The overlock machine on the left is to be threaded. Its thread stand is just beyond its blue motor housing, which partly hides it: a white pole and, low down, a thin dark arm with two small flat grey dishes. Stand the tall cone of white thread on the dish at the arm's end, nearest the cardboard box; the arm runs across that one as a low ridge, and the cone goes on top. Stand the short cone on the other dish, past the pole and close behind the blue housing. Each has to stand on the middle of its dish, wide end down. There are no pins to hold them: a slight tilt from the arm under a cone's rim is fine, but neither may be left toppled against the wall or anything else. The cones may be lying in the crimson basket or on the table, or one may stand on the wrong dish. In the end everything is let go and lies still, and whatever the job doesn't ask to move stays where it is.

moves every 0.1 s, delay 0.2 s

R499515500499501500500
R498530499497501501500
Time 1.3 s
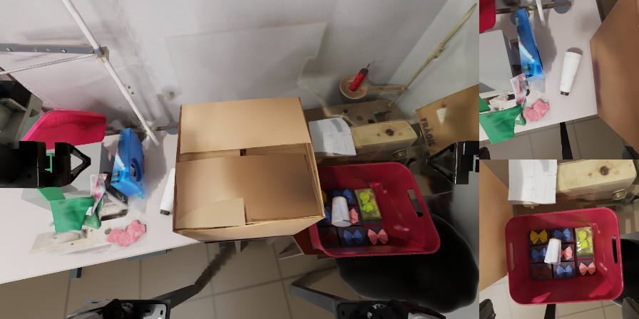C563 R595588299501588547600499498093 L419585296503588548600498498093

R498542498496502501500
R498542501497503501500
R497539503499503501500
R497538505500503500500
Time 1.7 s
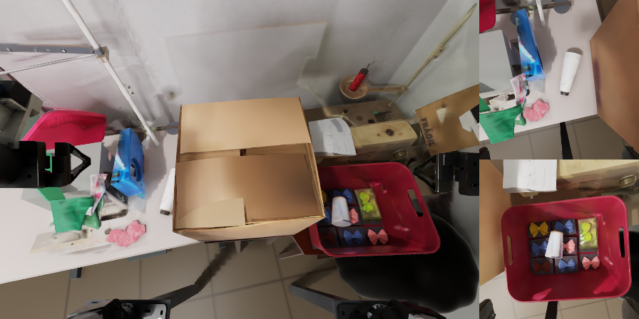C563 R595599297500591541600501497093 L419585296503588548600498498093

R497538505500503500500
R498539505500503500500
R498539505499504500500
R498539504499504500494
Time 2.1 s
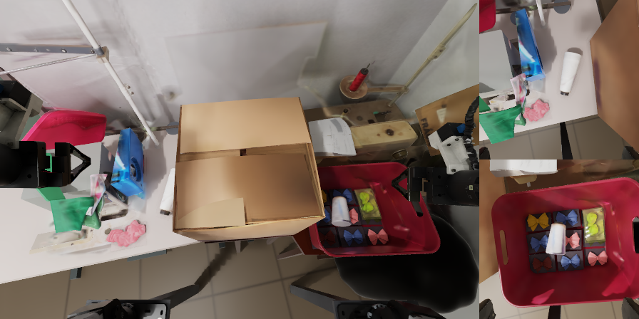C563 R593613297500593537600502495093 L419585296503588548600498498093

R498539504499503499494
R498540504499503499500
R498541505499503499500
R498543505498504500500
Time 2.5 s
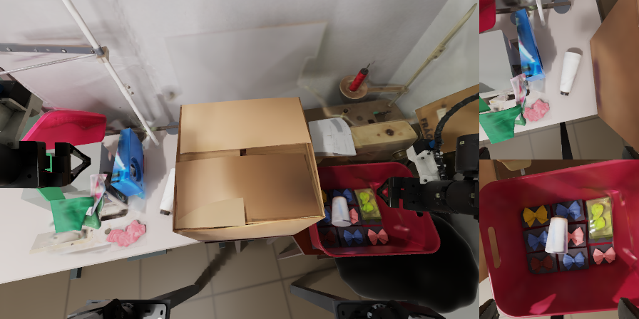C563 R592627296500594533600503492088 L419585296503588548600498498093

R499544505498504500500
R499545504497504499500
R498544504498503499500
R498544505498503499500
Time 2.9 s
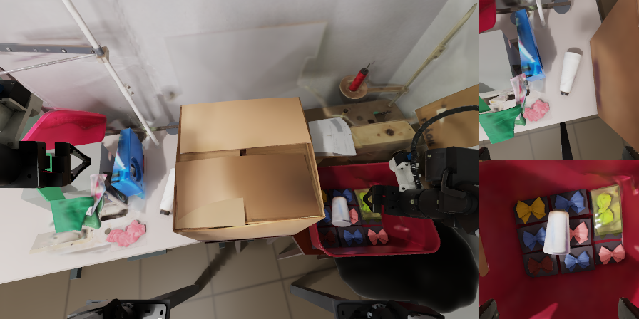C563 R592642296500596529599503490088 L419585296503588548600498498093

R498544505498503499500
R498544505498504499500
R498541504498503499500
R499529504500503499500
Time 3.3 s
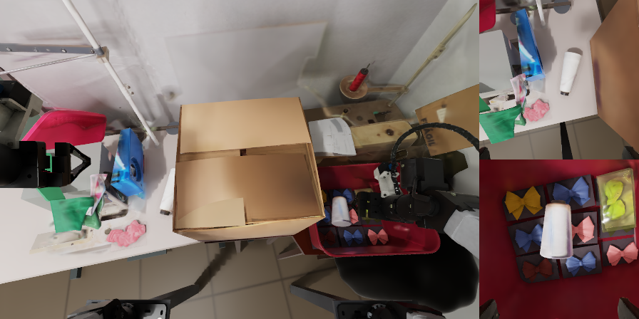C563 R591657295501597524599502488088 L419585296503588548600498498093

R499524504500502498500
R499521504
R499522501499502499500
R499521498498502499500
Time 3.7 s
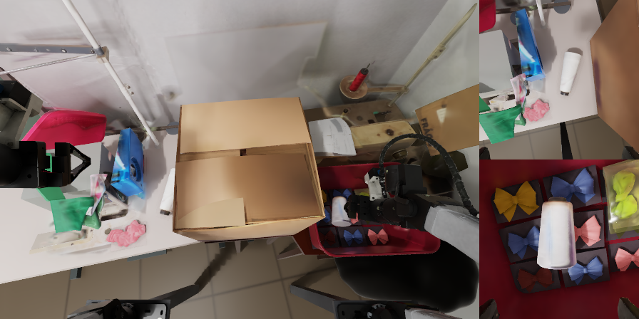C563 R590667296502597522599501486088 L419585296503588548600498498093

R499517498498502499500
R499514498
R499513497497501499500
R500513495497501499500
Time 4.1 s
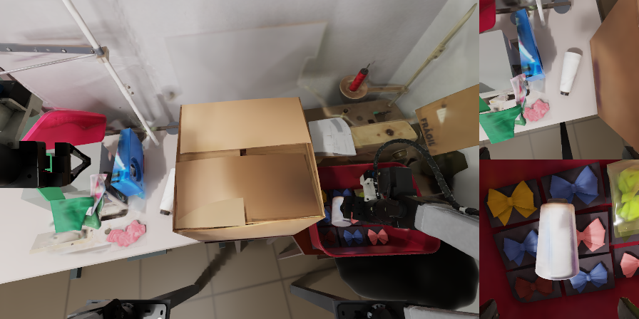C563 R590672297502598522599501485088 L419585296503588548600498498093

R499514495497501499500
R499513494497501499500
R499511494497501499500
R499508494497501499500
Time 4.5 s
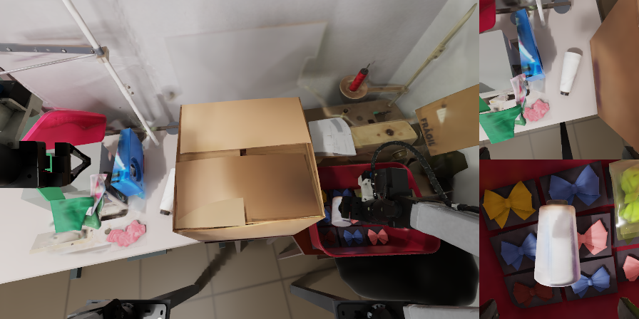C563 R590675298503598522599501484088 L419585296503588548600498498093

R499505494497501499500
R499505493497501499500
R500505492496500499500
R500505492496500499500
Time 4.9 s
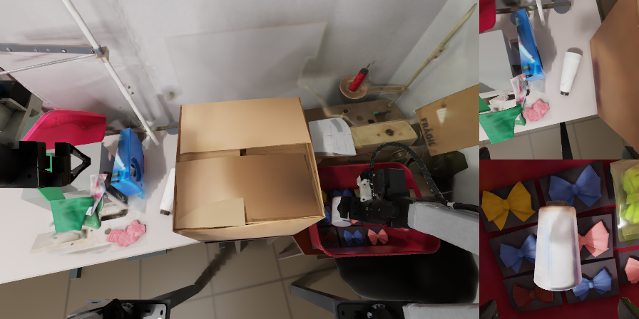C563 R590676298503598522599501483088 L419585296503588548600498498093

R500505492497500500500
R499503493
R499502495
R500501498
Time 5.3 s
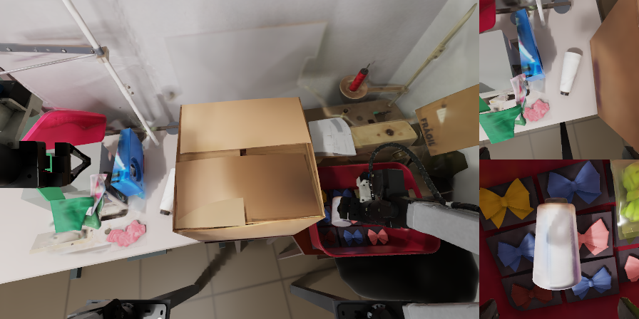C563 R590677297503598520599500483088 L419585296503588548600498498093

hold
hold
R499515501501500500500
R499530502503500499500
R499528502503500499500
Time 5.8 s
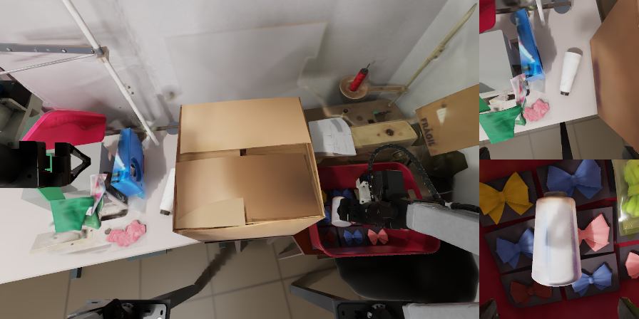C563 R590678296503598519599500483088 L419585296503588548600498498093

R500527509506500499500
R502520520510500499500
R502517520509500499500
R502516517507500499500
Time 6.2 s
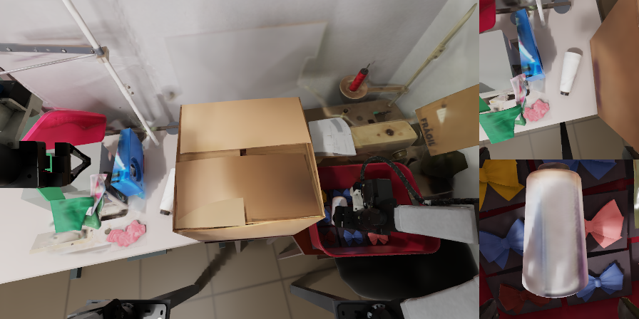C563 R589688293503599516599499484088 L419585296503588548600498498093

R502513518507500499500
R502513517506500499500
R502508516505500500500
R502504517506500500500
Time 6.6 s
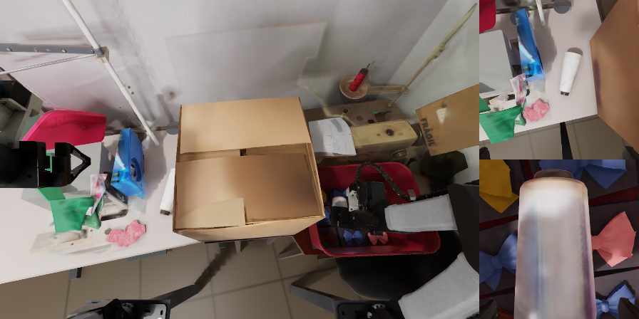C563 R589695294504598519599499484088 L419585296503588548600498498093

R502503519506500500500
R502505517505500500500
R502506515504500500500
R502506514504500500500
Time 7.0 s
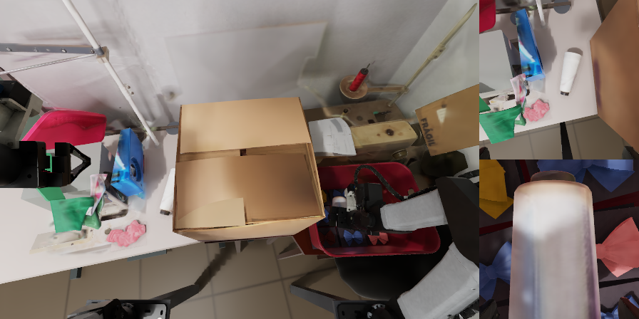C563 R589698296504598520599499484088 L419585296503588548600498498093

R502505514504500500500
R502503513504500500500
R502500513505500500500
R502498512504500500500
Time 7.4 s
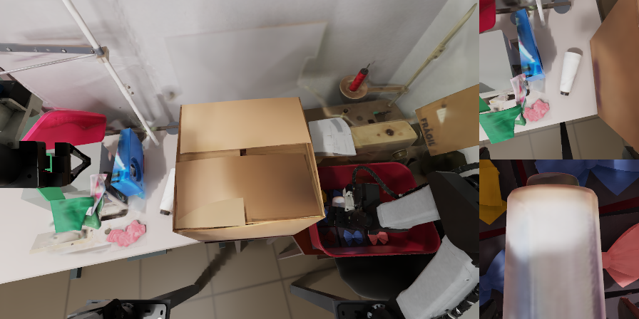C563 R590701296504598520599499484088 L419585296503588548600498498093

R501498511504500500500
R501499509503500500500
R501499509503500500460
R501499508503500500460
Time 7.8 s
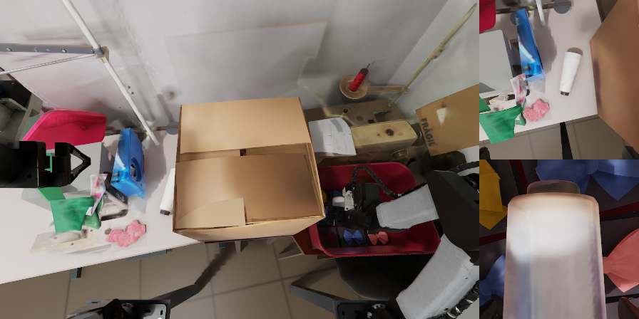C563 R590701297504598521599499484088 L419585296503588548600498498093

R501499506502500500460
R501499504501500500460
R500499504501500500460
R500499503501500500460
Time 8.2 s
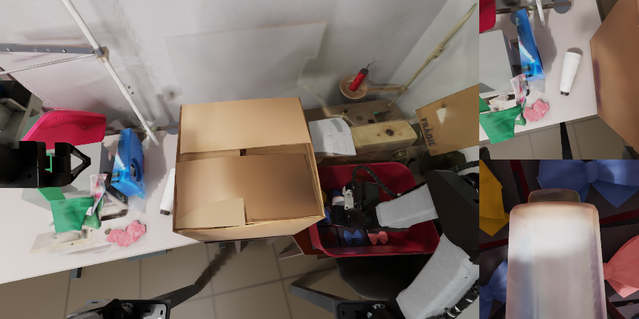C563 R590701299504597522599500484061 L419585296503588548600498498093

hold
hold
hold
hold
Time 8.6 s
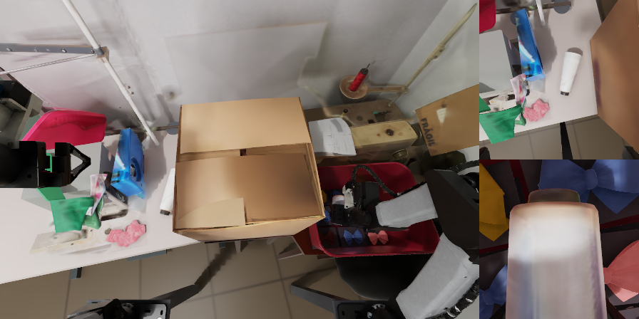C563 R590701300504597523599500484061 L419585296503588548600498498093

R500484500
R500469500
R500455500
R500463500
R499466494
R499468489496499501490
